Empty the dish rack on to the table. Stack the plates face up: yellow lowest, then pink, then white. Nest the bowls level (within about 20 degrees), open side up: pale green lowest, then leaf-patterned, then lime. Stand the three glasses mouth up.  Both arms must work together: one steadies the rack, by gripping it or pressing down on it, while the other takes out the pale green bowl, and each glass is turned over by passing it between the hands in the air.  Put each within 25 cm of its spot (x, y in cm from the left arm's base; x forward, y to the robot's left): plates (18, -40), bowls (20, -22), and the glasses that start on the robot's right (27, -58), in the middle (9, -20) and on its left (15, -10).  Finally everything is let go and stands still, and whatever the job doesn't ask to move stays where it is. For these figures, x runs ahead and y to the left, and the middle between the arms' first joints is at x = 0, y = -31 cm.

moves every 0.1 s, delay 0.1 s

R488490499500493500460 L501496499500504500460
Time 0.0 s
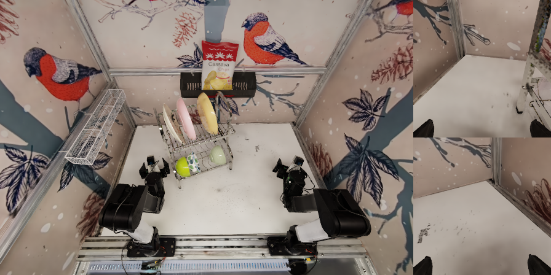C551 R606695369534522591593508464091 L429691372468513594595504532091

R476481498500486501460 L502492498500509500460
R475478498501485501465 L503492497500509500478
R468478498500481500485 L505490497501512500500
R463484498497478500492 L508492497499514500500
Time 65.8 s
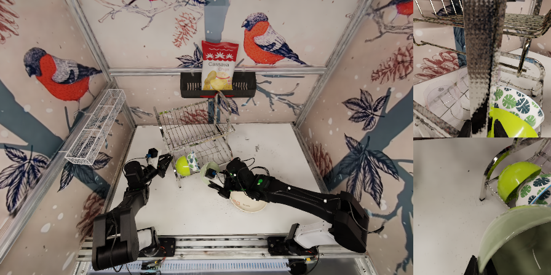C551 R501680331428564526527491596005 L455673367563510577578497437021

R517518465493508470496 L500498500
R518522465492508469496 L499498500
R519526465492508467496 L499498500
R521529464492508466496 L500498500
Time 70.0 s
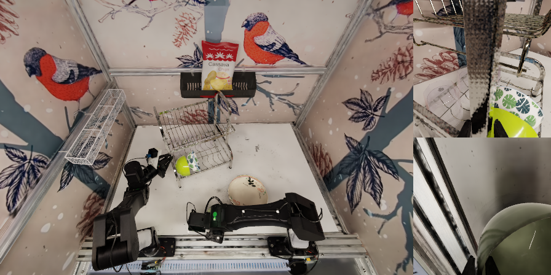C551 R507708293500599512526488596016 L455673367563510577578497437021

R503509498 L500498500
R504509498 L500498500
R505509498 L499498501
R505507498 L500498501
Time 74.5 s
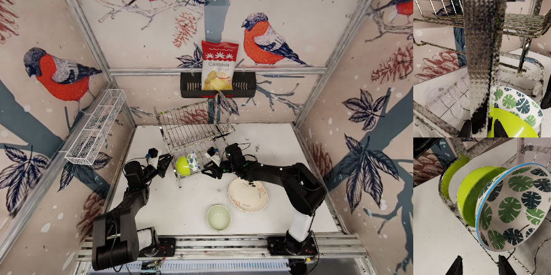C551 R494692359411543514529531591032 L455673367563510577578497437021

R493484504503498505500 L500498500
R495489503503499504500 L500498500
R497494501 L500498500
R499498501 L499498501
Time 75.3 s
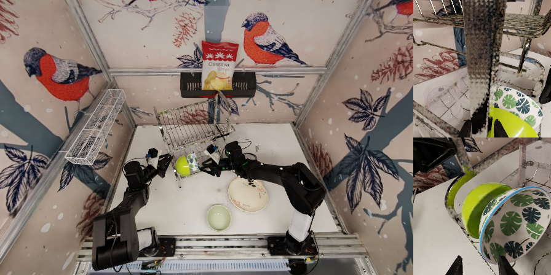C551 R492688360409538514526529592032 L455673367563510577578497437021

R490506502500498497500 L500498500
R480510504501496495500 L500498500
R478512504500497495500 L500497500
R481513499500497495500 L500498501
R486513496500499496500 L500498501
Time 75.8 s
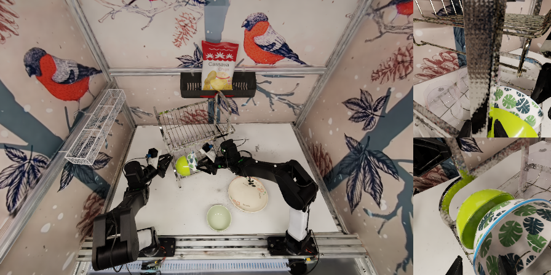C551 R486689363409539511524529593032 L455673367563510577578497437021

R487512500500500496500 L500498500
R491508501501501497468 L500498500
R495505501501501497468 L500498500
R499503500501501498488 L500498500
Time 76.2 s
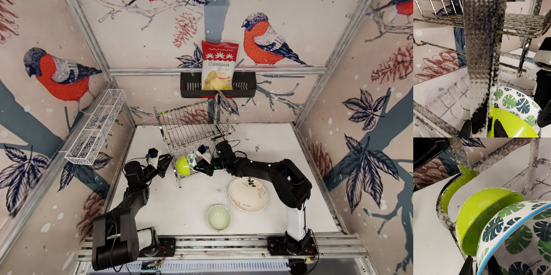C551 R483692362409541510523529593009 L455673367563510577578497437021

R500502501 L500498500
R500502501501502498495 L500497500
R500502501501502498495 L500497500
R501502501 L500497500
R501502501 L500497500
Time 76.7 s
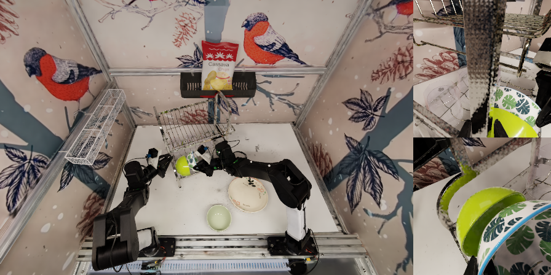C551 R482692362409541510523529593006 L455673367563510577578497437021

R503493503505500500495 L500497500
R504484505510499502495 L500497500
R508478505517497505495 L499497500
R511472505523496507495 L500497500
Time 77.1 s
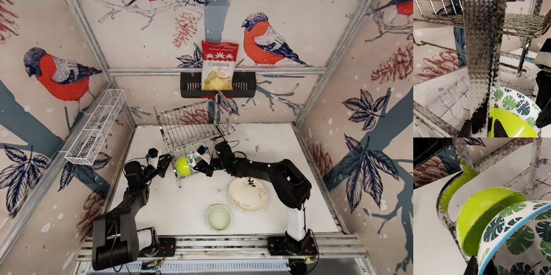C551 R482693362410542510522526594006 L455673367563510577578497437021

R514467501528494509495 L500498500
R517461501531494511495 L500498500
R518458490531493509495 L499498501
R515455479530492508495 L499498501
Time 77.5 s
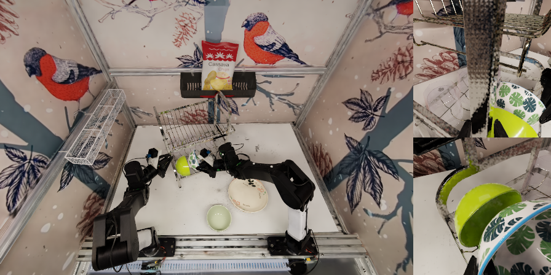C551 R487693362409539514519509598006 L455673367563510577578497437021

R513457468525493503495 L500498500
R510463460520494500495 L500498500
R508470456516495496495 L499498501
R510477456513497494495 L499498500
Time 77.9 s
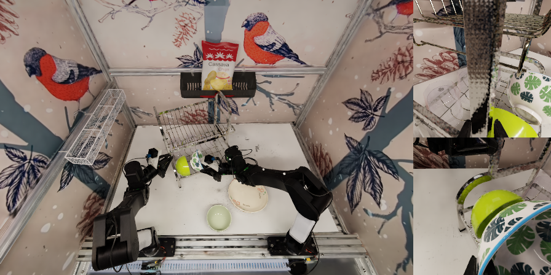C551 R491686353409539517514490598006 L455673367563510577578497437021

R513483458510499491495 L500498500
R516487460509501488495 L500498501
R516491461507503484495 L500498500
R517493462507504481495 L500498500
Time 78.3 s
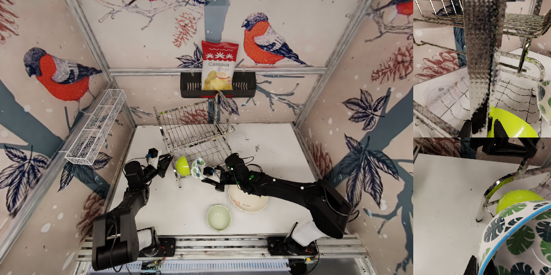C551 R494683339415549519511481598006 L455673367563510577578497437021

R519497464505506479495 L500498501
R519498468505508478495 L500498500
R518494473505510478495 L500498501
R517489476505511479495 L500498501
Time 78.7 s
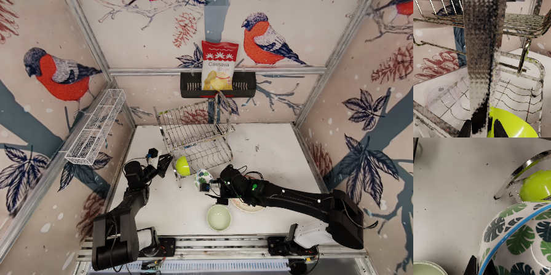C551 R498686324430568522506476597006 L455673367563510577578497437021

R517488477505512480495 L500497500
R519490477504512480495 L500497500
R520494476504513479495 L500498501
R521499475503513477495 L500498500
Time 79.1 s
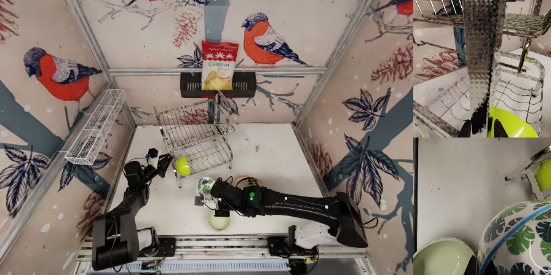C551 R501684313449581528505470595006 L455673367563510577578497437021

R522503475503514475495 L499497500
R524503475503514474495 L500498500
R522501487503513482495 L500498500
R523500489503512483495 L501498500
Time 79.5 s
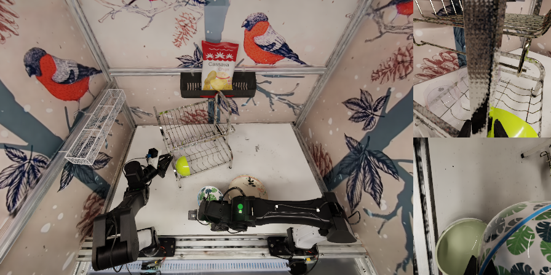C551 R503685302472590532503467594006 L455673367563510577578497437021

R524500490503512484495 L500497500
R520499489504511484495 L500498500
R516499491503508488495 L500498500
R518499494503507489495 L501498500
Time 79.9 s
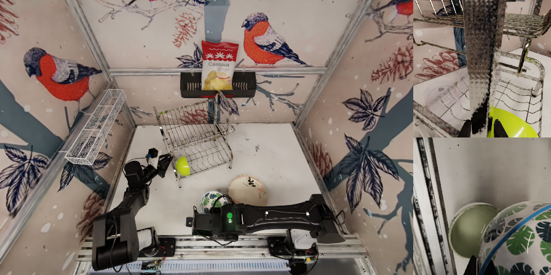C551 R506686297487593535505466594006 L455673367563510577578497437021

R518497497504507490495 L501498500
R516497497504506490495 L500497500
R514497495504505490495 L500498500
R515498496503505490495 L500498500
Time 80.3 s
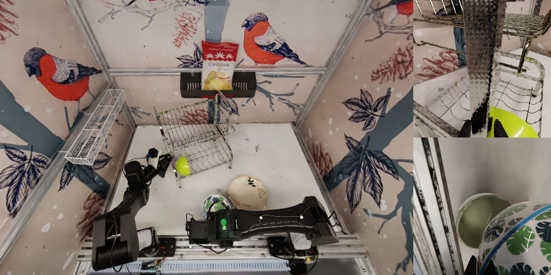C551 R507686294496593535506465593006 L455673367563510577578497437021

R515498497503505490495 L500498500
R516498497504505490495 L500498500
R515497499503504491495 L500498500
R514497502503503493495 L501498500
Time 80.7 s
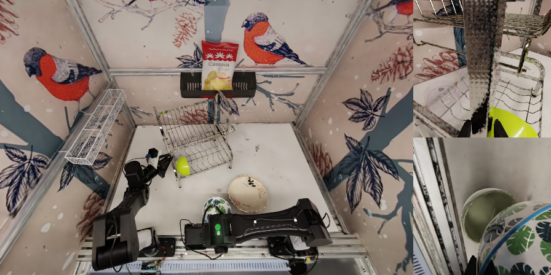C551 R508686291502593536506464593006 L455673367563510577578497437021

R513496505503502495495 L500498500
R513496505503502495495 L500497500
R512496505503502496495 L500498500
R512496505503502496495 L501498500
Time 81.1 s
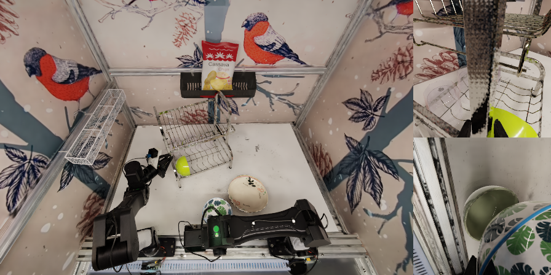C551 R508686290504593536506464593006 L455673367563510577578497437021

R510496505503502496495 L501497500
R507497504502501497495 L500498500
R504497503 L500498500
R502499502 L500497500
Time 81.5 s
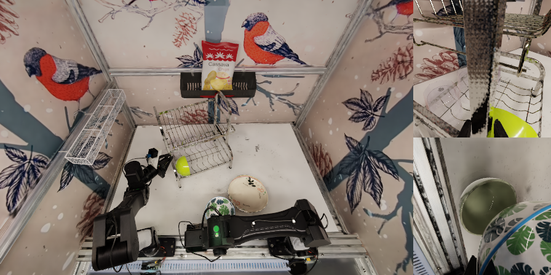C551 R511686291508592538506462592006 L455673367563510577578497437021

L501497500
L500498500
L500497500
R499512501501500501495 L500497500
R499523501 L501498500
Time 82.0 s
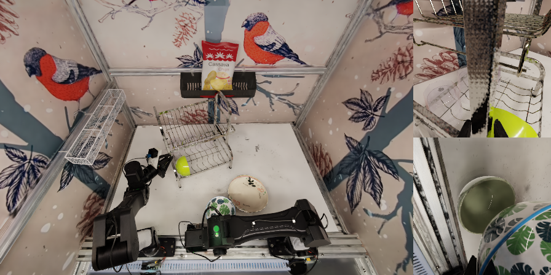C551 R511686291508592538506461592006 L455673367563510577578497437021

R500534502502500502495 L500498500
R500539502 L500498501
R497536502502500504495 L500498501
R493532502502500505495 L501498500
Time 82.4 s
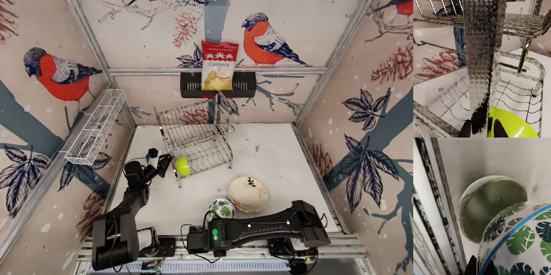C551 R513695292510591540505460591006 L455673367563510577578497437021

R492528502501500505495 L500498500
R494525501501500504495 L500498501
R496519501500500502514 L500498501
R498514500500500501513 L500498500
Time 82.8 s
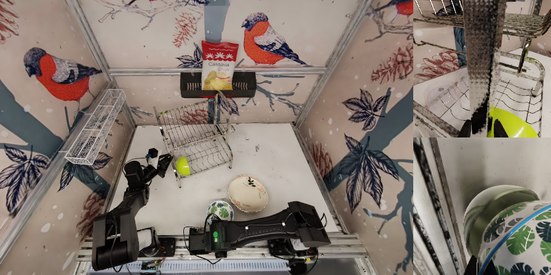C551 R511701292506591541507459591006 L455673367563510577578497437021

R499511500500500500511 L500498501
R501511499 L500498501
R502511499 L500498501
R502511499 L499497501
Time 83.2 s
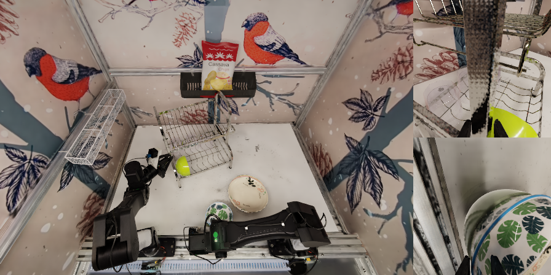C551 R510702293504591541507458591018 L455673367563510577578497437021

R503510499 L500498501
R502508498 L500497501
R501492496 L500497500
R500477494 L499497501
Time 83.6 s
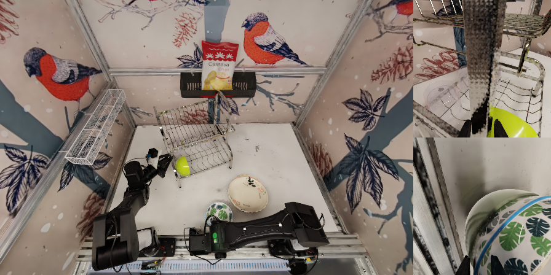C551 R511704293506591542507458590018 L455673367563510577578497437021

R500465493 L500497500
R499457492 L500497500
R497465504495501508512 L500497500
R495474517492501514512 L500497500
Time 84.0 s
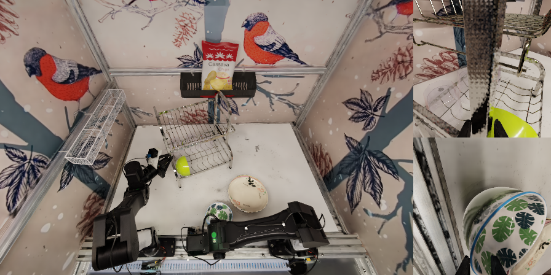C551 R510697292505591542507458590021 L455673367563510577578497437021

R492481527488501520507 L501498500
R486485532486501524500 L500497500
R479488528485498527500 L500497500
R473488525485496529500 L500498500
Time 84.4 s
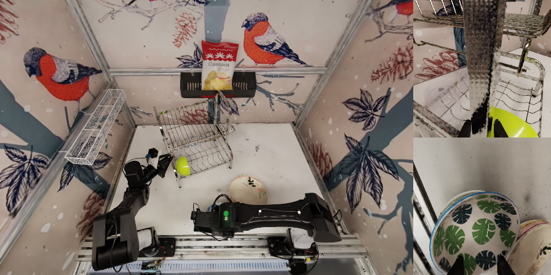C551 R511693303494594534519467593030 L455673367563510577578497437021

R470487523485495530500 L501498500
R468484524486495531500 L500498500
R466481524486494533500 L500498501
R466479524487494534500 L500498501
